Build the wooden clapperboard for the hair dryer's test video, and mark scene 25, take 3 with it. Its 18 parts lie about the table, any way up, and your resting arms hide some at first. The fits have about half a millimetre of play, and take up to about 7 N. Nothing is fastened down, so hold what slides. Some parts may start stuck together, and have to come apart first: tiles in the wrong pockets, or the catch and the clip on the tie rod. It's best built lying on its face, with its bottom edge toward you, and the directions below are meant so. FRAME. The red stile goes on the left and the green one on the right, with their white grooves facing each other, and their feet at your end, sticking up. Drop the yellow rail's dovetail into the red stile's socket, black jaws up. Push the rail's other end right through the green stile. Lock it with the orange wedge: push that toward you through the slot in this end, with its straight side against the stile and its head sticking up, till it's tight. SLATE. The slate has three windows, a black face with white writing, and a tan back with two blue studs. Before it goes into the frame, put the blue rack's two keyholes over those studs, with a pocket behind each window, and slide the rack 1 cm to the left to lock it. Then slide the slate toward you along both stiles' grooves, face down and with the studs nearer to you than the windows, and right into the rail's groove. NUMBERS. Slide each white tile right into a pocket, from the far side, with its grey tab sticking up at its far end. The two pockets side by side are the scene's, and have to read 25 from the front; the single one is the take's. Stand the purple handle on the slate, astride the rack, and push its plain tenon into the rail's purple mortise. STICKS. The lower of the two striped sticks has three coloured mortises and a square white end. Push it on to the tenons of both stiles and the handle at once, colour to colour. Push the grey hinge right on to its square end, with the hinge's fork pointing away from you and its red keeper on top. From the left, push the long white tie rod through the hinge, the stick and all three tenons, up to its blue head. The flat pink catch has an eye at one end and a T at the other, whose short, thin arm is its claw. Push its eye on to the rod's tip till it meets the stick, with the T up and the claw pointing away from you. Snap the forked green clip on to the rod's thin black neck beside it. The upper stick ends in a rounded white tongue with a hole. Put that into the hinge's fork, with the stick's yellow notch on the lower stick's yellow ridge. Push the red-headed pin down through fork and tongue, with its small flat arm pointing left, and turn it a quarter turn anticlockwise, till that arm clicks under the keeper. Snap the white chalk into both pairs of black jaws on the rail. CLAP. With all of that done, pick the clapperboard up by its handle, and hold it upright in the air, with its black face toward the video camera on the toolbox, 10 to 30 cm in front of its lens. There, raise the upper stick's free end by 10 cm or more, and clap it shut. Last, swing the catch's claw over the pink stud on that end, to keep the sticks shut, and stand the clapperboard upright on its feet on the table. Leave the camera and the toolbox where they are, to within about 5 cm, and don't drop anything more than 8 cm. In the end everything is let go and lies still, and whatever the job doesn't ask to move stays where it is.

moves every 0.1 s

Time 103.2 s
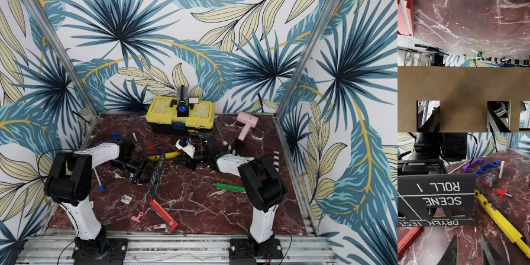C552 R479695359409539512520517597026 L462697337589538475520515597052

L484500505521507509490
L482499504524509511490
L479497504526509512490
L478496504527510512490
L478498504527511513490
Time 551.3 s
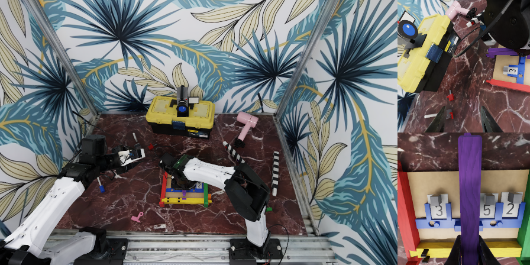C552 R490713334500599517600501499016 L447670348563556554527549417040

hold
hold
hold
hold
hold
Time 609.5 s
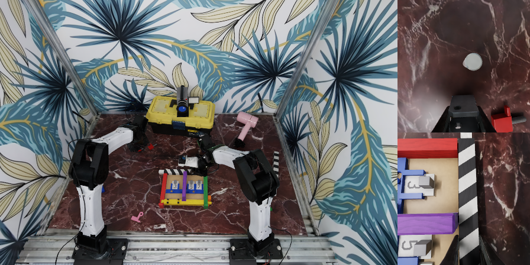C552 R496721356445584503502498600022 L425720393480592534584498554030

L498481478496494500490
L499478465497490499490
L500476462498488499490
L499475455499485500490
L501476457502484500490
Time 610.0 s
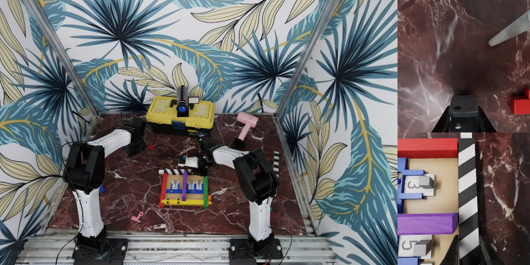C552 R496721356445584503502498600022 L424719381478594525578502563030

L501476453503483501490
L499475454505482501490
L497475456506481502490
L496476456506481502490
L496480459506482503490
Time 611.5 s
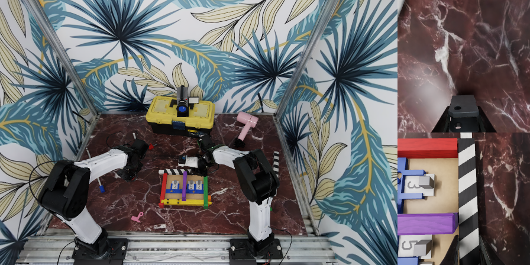C552 R496721356445584503502498600022 L423717350469593518553501585030

L499499499504499502490
L499497500504499502490
L499496499503499503490
L499494500503499503490
L499493500502499503490
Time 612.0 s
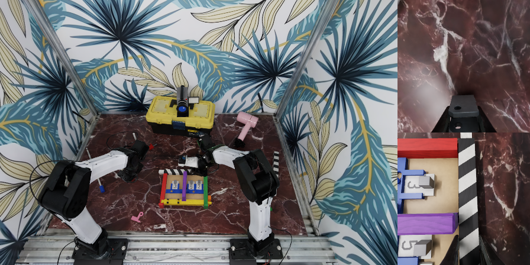C552 R496721356445584503502498600022 L423719350469593519553500585030

L498493499502498502490
L498493499502498502490
L498494499502499502490
L499494499
L499495499
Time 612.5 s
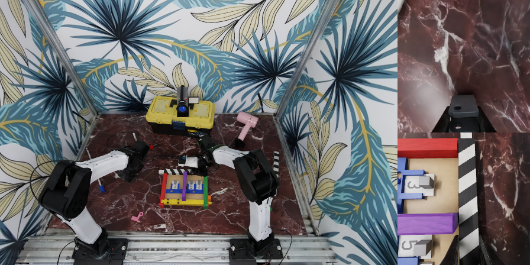C552 R496721356445584503502498600022 L423718350467592520552500585030

L499495499
L499495500
L500497500
hold
hold
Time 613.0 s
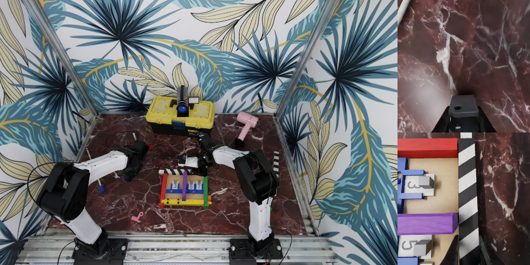C552 R496721356445584503502498600022 L422717350467592521552499586030

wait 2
L501505500498501495490
L502509499495503490490
L504510499496503490490
L504510501497503492490
L506507502499503495490
L506505502500502496490
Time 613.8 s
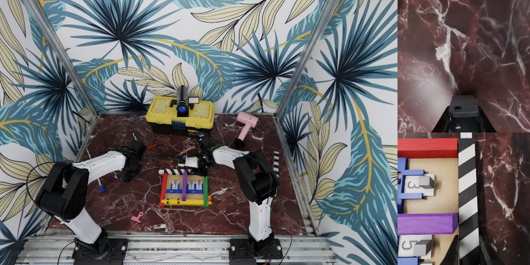C552 R496721356445584503502498600022 L422719349472594518553500585030

L504504502500501497490
L504504501499501497490
L504503502499501497518
L504502502499501497518
L503501502500501498514
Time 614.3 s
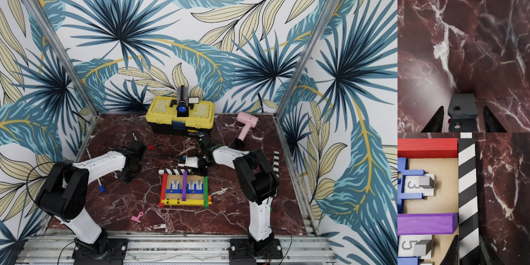C552 R496721356445584503502498600022 L423720349474595517553499585047

L503499502
L503492500
L505485498
L508474498
L509464497
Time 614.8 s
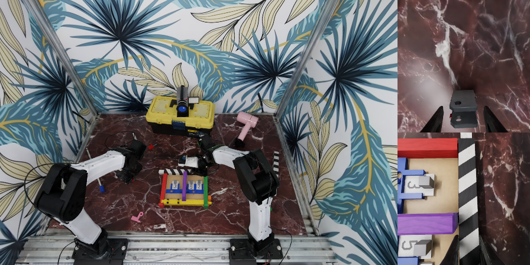C552 R496721356445584503502498600022 L424716349474595518554499584048

L510466497499506500500
L507473494496511502500
L503485493493517504516
L502491494492522506516
L502493497492526506509
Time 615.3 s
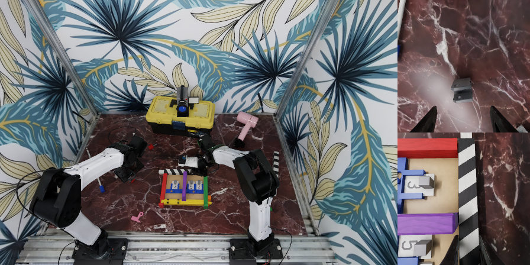C552 R496721356445584503502498600022 L426710347474595517566504575063

L503493500493528506500
L503492501494528506500
L503492502494529506500
L503492502494529506500
L502492503494529506500
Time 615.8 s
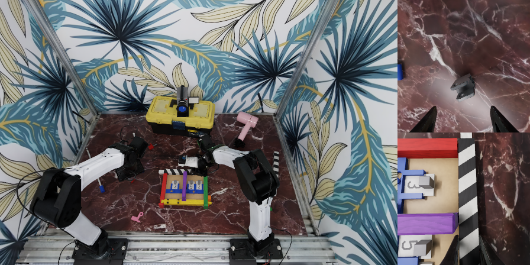C552 R496721356445584503502498600022 L426710347474595516586515548063

L503492503494529507500
L503491503494529507500
L503491504494529507500
L501492504494529507500
L501492504495529507500
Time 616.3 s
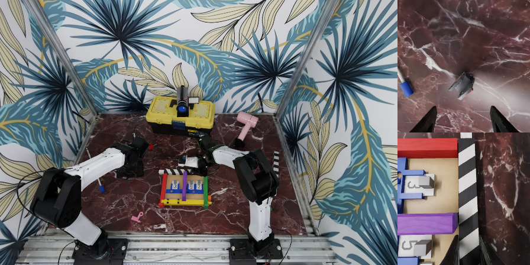C552 R496721356445584503502498600022 L427709346474595516596524515063

L501493504494529507500
L501493504494529507500
L501492504494528508500
L502492504495528508500
L502492504495529507500
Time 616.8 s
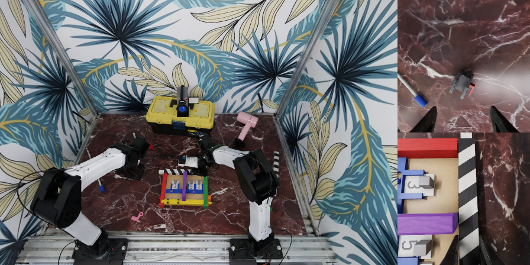C552 R496721356445584503502498600022 L427709346473595516593530481063

L502493504494529507500
L501493504494529507500
L502493504494528507500
L502493504494528507500
L502493504494528507500
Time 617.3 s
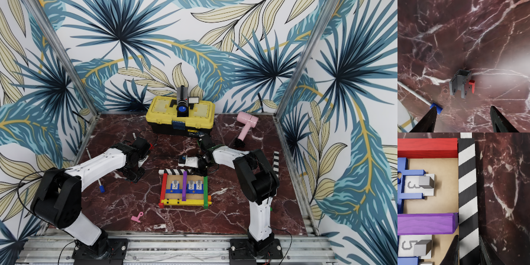C552 R496721356445584503502498600022 L427709346472595516579532449063

L502493505494529507500
L503493505494529507500
L503493505494529507500
L503493505494529507500
L503493505493528507500
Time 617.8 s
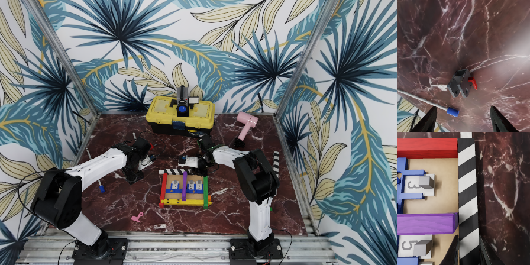C552 R496721356445584503502498600022 L427709346471594517555531423063

L503493504493528507500
L504493504493528506500
L503495503493529507500
L503495504493529507500
L503495503492529507500
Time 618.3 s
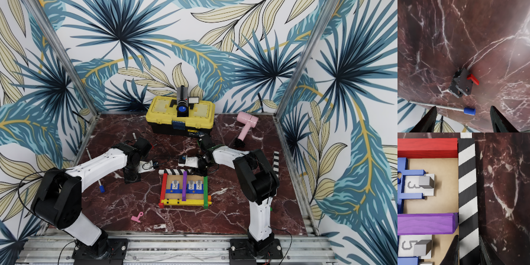C552 R496721356445584503502498600022 L428708346470594518524525406063

L503495503492528506500
L504495503492528506500
L504495503492528507500
L504494503492528507500
L504495503492528507500
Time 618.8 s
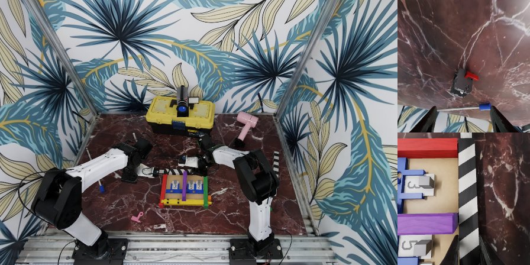C552 R496721356445584503502498600022 L428708346469593518491516402063

L503495503492528507500
L504496503491529507500
L503497503491529507500
L503498503491529507500
L501502503493521505500
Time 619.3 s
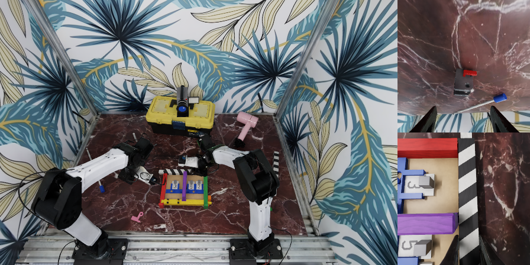C552 R496721356445584503502498600022 L428707346468593519459504409063

L501505504496514503500
L500508504497508502500
L499510503498506502500
L498513502498504502500
L497514501498503502500
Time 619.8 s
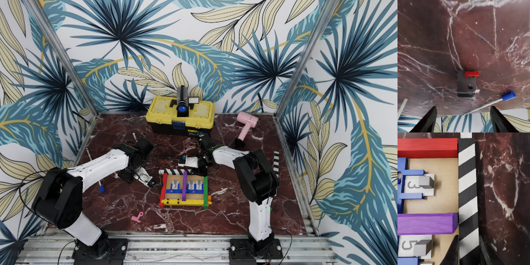C552 R496721356445584503502498600022 L428709347469593521449502414063

L497512502498502501500
L498509501
L498507501
L499506499
L499506499
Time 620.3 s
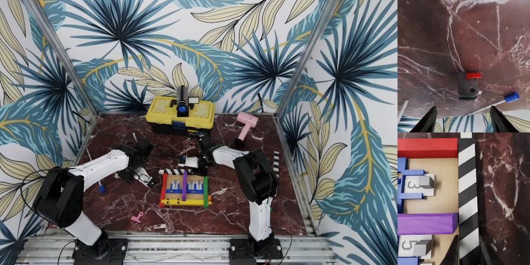C552 R496721356445584503502498600022 L428710348469593521448502415063

L499506498
L499505498
L499503499
hold
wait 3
L496507500
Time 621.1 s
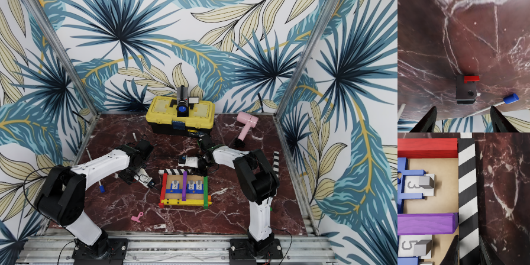C552 R496721356445584503502498600022 L428711347468593520448500415063

L492515501500499500500
L490520502
L493520504
L497516507
L500509506
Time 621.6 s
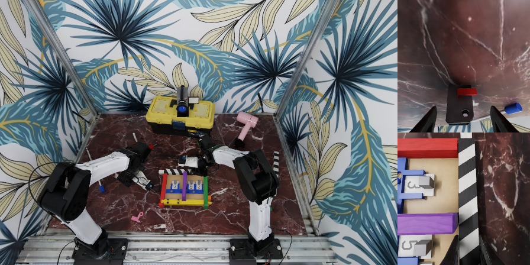C552 R496721356445584503502498600022 L424719347467593518449498414063

L500507506
L499507505
L498508504
L497509503
L498509503
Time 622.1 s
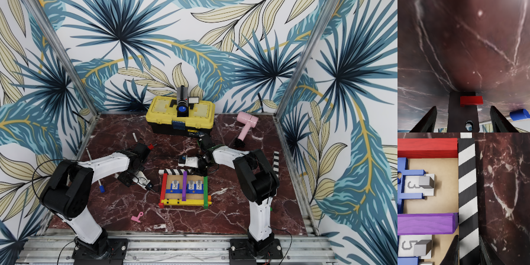C552 R496721356445584503502498600022 L423721349467593519449499414063

L498508503
L500505502
L501503501
hold
hold
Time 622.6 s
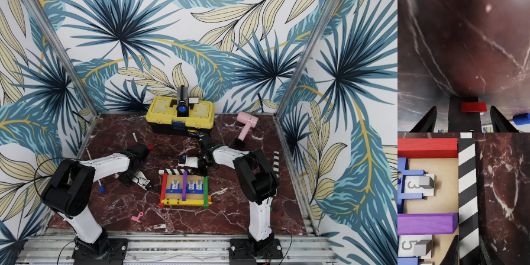C552 R496721356445584503502498600022 L423723349467593519449500414063

L501501500500500500460
L501500499500500500460
L500501499500500500474
L501500499500500500490
L501500499500500500490
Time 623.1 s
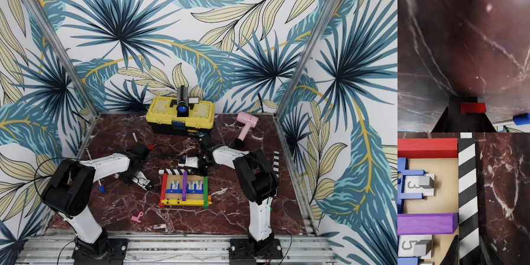C552 R496721356445584503502498600022 L423723349467593519449500414031

L501500499500500500490
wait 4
L500486500499499498490
L500472500499498497490
L501471500499494491490
L502471504502489484490
L502479504502485480490
L505486503501484478490
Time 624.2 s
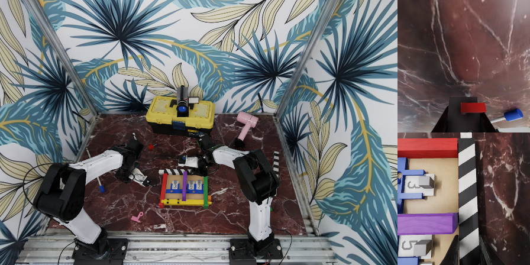C552 R496721356445584503502498600022 L421718348477596514458503409031

L509488504501484476490
L511487506503483475490
L511486507504483475490
L511486507505483475490
L511488506504484474490
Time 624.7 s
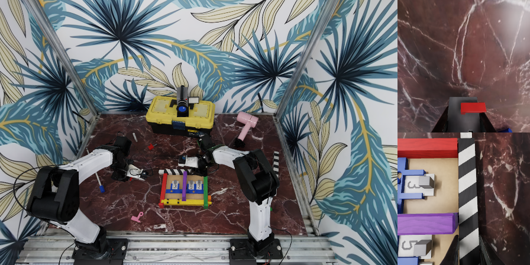C552 R496721356445584503502498600022 L422718348500599510480510402031

L511490505504484474490
L512489507505484474490
L513488508506485473490
L512487510506485473490
L512486511507485473490
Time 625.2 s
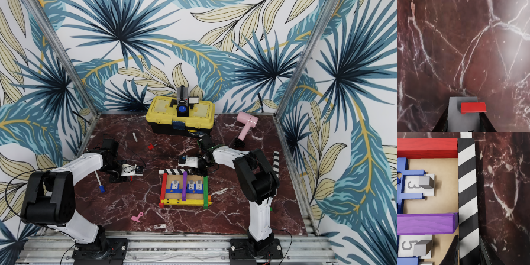C552 R496721356445584503502498600022 L422718347525596513505512401030

L512485511507486473490
L512484511508486472490
L512483512509487472490
L511483513510487472490
L511481514510489471490
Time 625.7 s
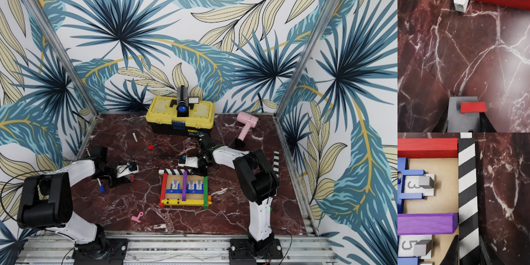C552 R496721356445584503502498600022 L424719346548585522527509404030

L510480515511489471490
L510479516511490471490
L510480514511492471490
L509481514511493470490
L508482513511494470490
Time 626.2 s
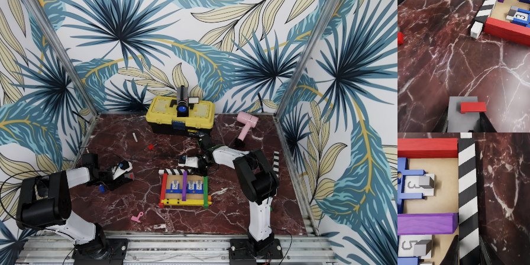C552 R496721356445584503502498600022 L425718347567565535543504410030

L507486511511495469490
L506487512512497470490
L505490512511499477490
L503490512511500485490
L502490512510501492490
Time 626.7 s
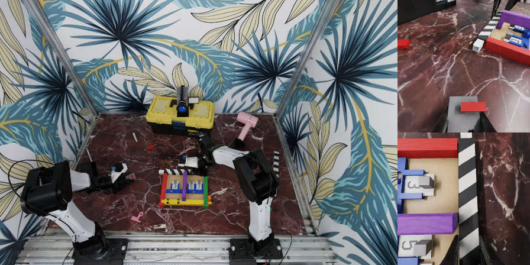C552 R496721356445584503502498600022 L427720348579545541548495413030

L500492510509501494490
L500496508507501495490
L500498506505501496490
L500497505505501496490
L500494505505501497490
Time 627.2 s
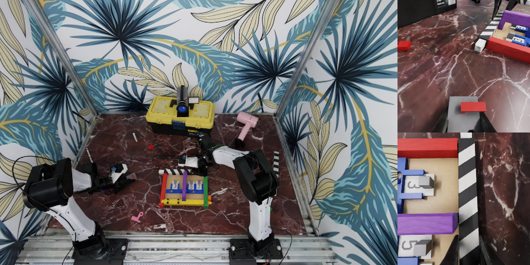C552 R496721356445584503502498600022 L427722349580542542548497412030

L500492505505500497490
L500491505504500497490
L500491505504501496490
L499491505504501497490
L499491505504501497490
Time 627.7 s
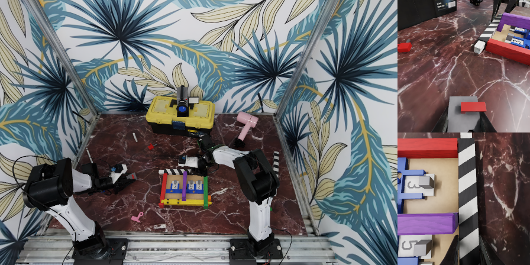C552 R496721356445584503502498600022 L428721349581540543548497412030

L499493505503500498490
L499495505
L499497504
L499499502
hold
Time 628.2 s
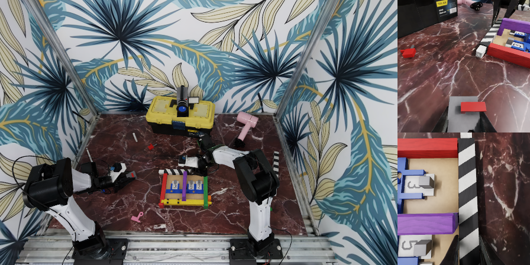C552 R496721356445584503502498600022 L427720350582538544548499412030

hold
hold
L499507500501500501490
L498513500503499502490
L499514500
L500512499
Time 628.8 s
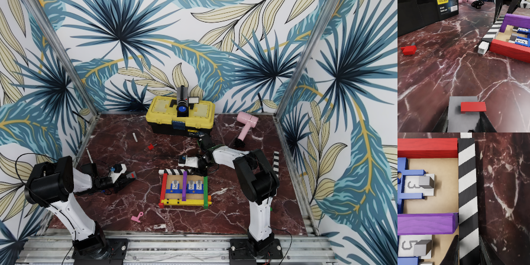C552 R496721356445584503502498600022 L427722351581537545548501412030

L500507498
L500505498
L501505496
L501505496
L501505495498500500518
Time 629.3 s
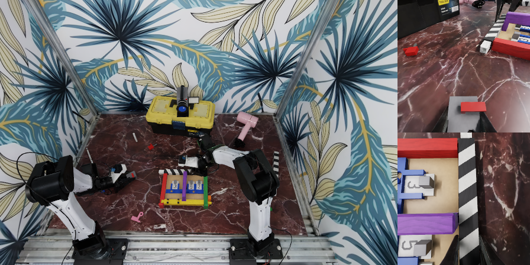C552 R496721356445584503502498600022 L427722351581537546548504413032

L501505494498500500518
R500500500500500500538 L500504494498500500513
R500500500500500500538 L499502495
R501499500500500500525 L493499493
R502497500 L488495490
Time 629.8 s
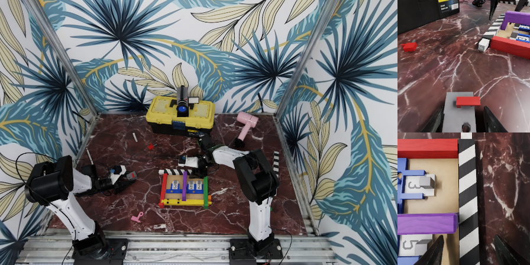C552 R496721356445584503502498600058 L425724350581537546549501413047

R506492499 L480490487
R509486499 L476485486
R514477498 L482481486495501501500
R517468498 L491480486488501501500
R522464498501498508500 L502481488481501501528
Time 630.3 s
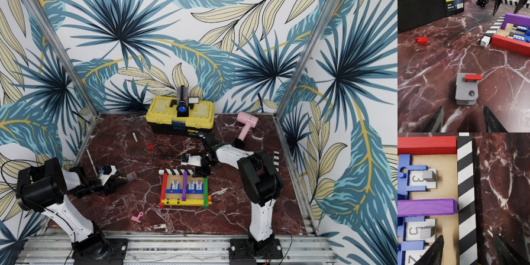C552 R500717356446584503503498600058 L417719347579540547552497415053

R525466497500497514500 L505485491475499502528
R519479495499497517500 L506489493472497504515
R510492490498496518500 L507491494469495504500
R492505488498495513500 L505493495469493505500
R479509491500495510500 L503493496469491506500
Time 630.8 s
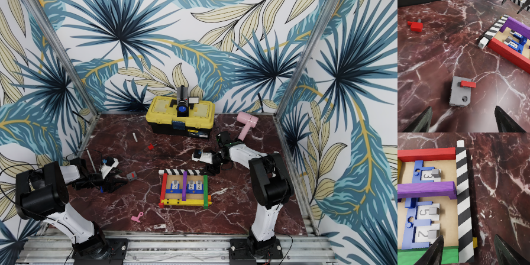C552 R508712357433574504505499600058 L418715346576555536556475421075

R481507496501496506500 L502494496469490508500
R486508495500497504500 L502493496470489509500
R493507495498499502500 L502493496471487510500
R496506494497499502500 L501493496472486511500
R496506493496499501500 L500494496473485512500
